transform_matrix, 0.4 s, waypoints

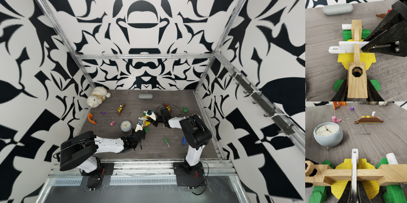R 342 -27 58, 24 83 -50, 96 -28 -1, 9. L 272 19 59, 83 -25 -50, -29 -96 0, 26. Camera -54 -57 801, 63 -1 -78, -1 -100 1
right matrix: 0.146 0.960 0.240 0.342 0.474 -0.280 0.835 -0.027 0.868 -0.008 -0.496 0.058; gripper: 0.009
left matrix: 0.476 -0.287 0.831 0.272 -0.141 -0.958 -0.250 0.019 0.868 0.002 -0.496 0.059; gripper: 0.026

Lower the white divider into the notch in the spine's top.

right matrix: 0.148 0.959 0.240 0.341 0.474 -0.282 0.834 -0.027 0.868 -0.009 -0.496 0.058; gripper: 0.026
left gripper: 0.000
